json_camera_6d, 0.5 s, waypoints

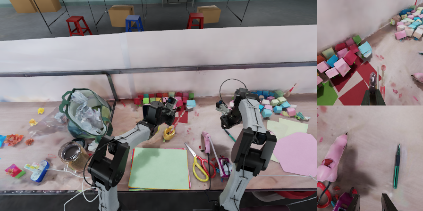R 366 112 849, -5 56 83, 90 -33 27, 30. L 86 34 866, 65 -26 72, 72 52 -46, 8. Camera 860, -2 -67 -74
{"right": {"position": [0.366, 0.112, 0.849], "rotation": [-0.426, -0.761, 0.489, 0.903, -0.329, 0.275], "gripper": 0.030}, "left": {"position": [0.086, 0.034, 0.866], "rotation": [0.251, -0.813, -0.525, 0.722, 0.519, -0.459], "gripper": 0.008}}

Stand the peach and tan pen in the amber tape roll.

{"right": {"position": [0.366, 0.112, 0.849], "rotation": [-0.426, -0.761, 0.489, 0.903, -0.329, 0.274], "gripper": 0.030}, "left": {"position": [0.097, 0.037, 0.871], "rotation": [0.236, -0.808, -0.539, 0.709, 0.523, -0.474], "gripper": 0.000}}
